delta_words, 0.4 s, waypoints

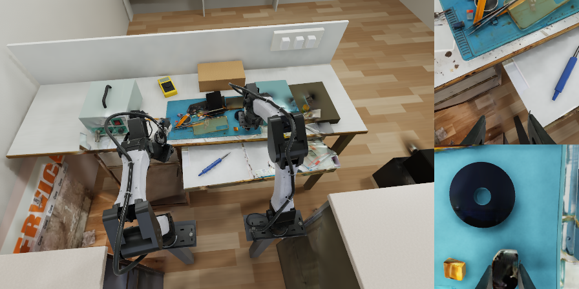R 122 831 648, -4 95 31, 100 1 8, 24. L -215 747 468, 22 82 53, 93 -1 -37, 41. Camera 910, -2 84 55, 100 2 0

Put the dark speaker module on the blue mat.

R left 4 down 5 away 2 cw 1 tipright 1 close 24 L right 0 tipaway 0 open 1
